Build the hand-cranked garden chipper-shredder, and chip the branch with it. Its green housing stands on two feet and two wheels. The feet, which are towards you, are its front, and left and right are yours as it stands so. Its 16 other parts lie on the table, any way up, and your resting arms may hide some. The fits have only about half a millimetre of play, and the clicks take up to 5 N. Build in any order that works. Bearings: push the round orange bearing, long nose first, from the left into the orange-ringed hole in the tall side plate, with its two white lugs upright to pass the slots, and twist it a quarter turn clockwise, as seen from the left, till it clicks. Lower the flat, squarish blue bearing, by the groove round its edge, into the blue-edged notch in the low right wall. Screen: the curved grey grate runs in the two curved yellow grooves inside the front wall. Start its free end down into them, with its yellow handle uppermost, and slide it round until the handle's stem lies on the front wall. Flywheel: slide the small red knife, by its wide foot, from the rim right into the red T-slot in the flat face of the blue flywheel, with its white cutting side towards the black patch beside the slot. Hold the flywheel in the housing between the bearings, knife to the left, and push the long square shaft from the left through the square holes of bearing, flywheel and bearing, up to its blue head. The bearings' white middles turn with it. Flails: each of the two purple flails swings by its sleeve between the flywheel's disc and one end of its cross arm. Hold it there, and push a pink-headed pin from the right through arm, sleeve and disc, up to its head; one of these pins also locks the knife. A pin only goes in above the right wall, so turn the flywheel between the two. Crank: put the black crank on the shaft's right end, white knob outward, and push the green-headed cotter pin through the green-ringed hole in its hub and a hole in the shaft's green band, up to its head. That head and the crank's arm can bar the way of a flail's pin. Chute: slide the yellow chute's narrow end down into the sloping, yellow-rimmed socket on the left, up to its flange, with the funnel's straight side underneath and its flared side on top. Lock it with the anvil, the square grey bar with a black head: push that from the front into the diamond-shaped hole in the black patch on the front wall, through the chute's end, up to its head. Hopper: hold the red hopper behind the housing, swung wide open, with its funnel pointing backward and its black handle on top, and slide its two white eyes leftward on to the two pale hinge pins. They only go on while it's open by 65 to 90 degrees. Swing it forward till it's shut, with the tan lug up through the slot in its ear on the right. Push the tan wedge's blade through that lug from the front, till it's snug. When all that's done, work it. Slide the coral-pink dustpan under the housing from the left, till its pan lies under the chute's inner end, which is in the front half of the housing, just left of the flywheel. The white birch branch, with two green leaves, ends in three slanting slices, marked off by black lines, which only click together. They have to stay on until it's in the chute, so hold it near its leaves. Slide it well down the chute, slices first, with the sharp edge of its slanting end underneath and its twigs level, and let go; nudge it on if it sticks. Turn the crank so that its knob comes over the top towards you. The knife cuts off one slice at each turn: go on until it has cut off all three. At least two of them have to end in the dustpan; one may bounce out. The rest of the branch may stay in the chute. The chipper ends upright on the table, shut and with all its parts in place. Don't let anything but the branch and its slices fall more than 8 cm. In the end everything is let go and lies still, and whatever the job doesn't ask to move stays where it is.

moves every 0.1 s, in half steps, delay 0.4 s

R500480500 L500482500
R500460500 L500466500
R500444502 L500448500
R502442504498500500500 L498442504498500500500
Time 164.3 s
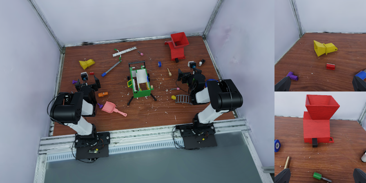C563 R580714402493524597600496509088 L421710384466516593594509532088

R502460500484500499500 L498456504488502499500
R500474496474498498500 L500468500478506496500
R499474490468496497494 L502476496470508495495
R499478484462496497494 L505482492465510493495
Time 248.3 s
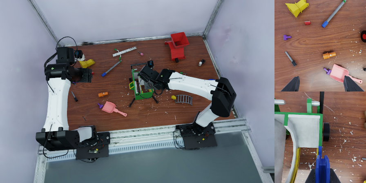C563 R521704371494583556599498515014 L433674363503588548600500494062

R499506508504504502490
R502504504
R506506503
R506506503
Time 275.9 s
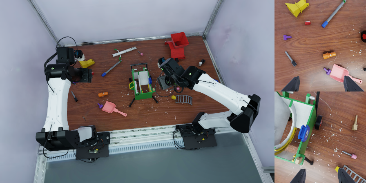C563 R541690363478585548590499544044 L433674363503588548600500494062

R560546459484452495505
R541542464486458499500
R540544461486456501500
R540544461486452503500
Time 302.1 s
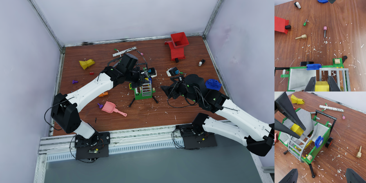C563 R539681355444550565576501565066 L517686364568568526509527404015

L500492520508496499490
L500492520508496499490
L500492520508496499490
L500492518508496499490
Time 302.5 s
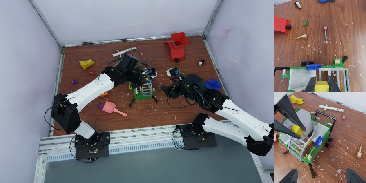C563 R539681355444550565576501565066 L517686364568568526510527404015

L500492518508498499490
L500492518508498499490
L500492518508498499490
L501492516508498499490
L501492516508498499490
L501492516508498499490
L501492516508498499490
L501492516508498499490
L501492516508498499490
L501492516508498499490
L501492514508498499490
L501492514508498499490
L499492514508498501490
L499494512506498501490
L497496510
L497496506
L495498506
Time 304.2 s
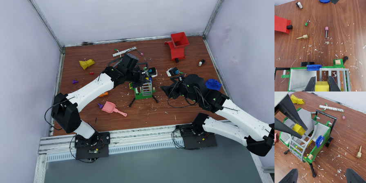C563 R539681355444550565576501565066 L518686365568567528511528405015

L496498504
L496498502
L496500502
L496500502
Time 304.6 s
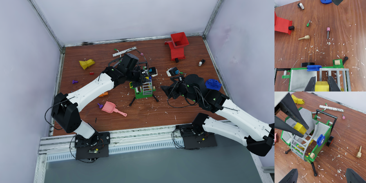C563 R539681355444550565576501565066 L518686365569567529512529405015

L496500502
L496500502
L496500502
L496500502
L496500502
L496500502502500502514
L496500502502500502507
L496500498500500502505
L510522451474510500500
L517538425464516501500
L513540427462516501500
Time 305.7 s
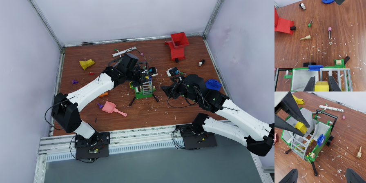C563 R539681355444550565576501565066 L516683373566563541516542411025

L506540432464514503500
L499538444478510504500
L496534453494504503500
L496528459514502505500
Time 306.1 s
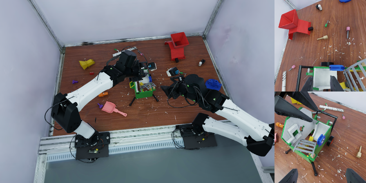C563 R539681355444550565576501565066 L517681374566561544518545412022

L495512469532498505500
L498500476542496504500
L498500478544496504500
L498506478544496506500
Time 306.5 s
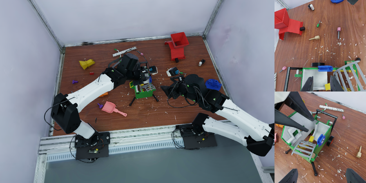C563 R539681355444550565576501565066 L517686368566563540515541410022

L496510480544496506500
L496512482544496506500
L493510483544496506500
L495508486544496506500
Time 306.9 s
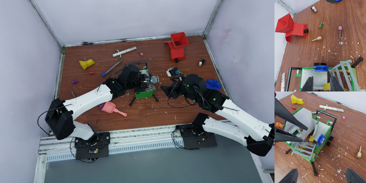C563 R539681355444550565576501565066 L519687363565555552515558420022

L495508486546496504500
L495508488546496504500
L495510489546496504500
L495506491546496502500
